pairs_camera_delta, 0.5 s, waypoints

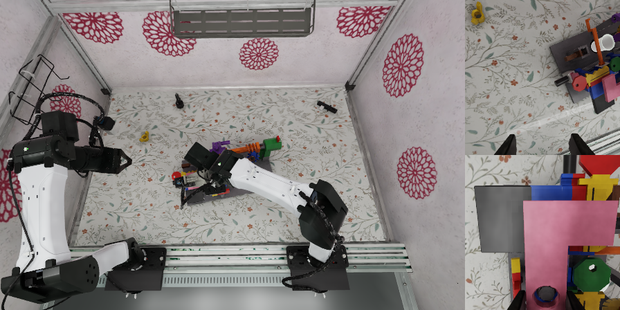R -83 90 811, -28 26 93, -19 -96 21, 28. L -325 17 705, 30 7 95, 95 9 -31, 44. Camera 905, -2 -44 -90

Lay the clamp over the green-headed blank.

R: position x=+1 y=+0 z=+6 rotation rx=+0.1 ry=+0.1 rz=+0.2 grip=-28 | L: position x=+0 y=+0 z=+0 rotation rx=-0.1 ry=-0.1 rz=+0.0 grip=+1
